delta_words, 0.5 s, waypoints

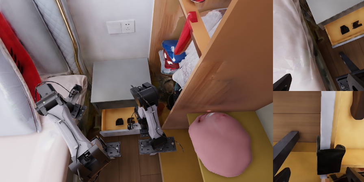R 40 1058 253, 3 100 -4, -8 4 100, 91. L -323 696 270, -3 94 33, 94 14 -32, 91. Camera 903, -1 88 47, 100 2 0

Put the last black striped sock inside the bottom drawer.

R left 3 down 26 away 14 tipaway 2 tipleft 1 close 3 L right 0 open 1
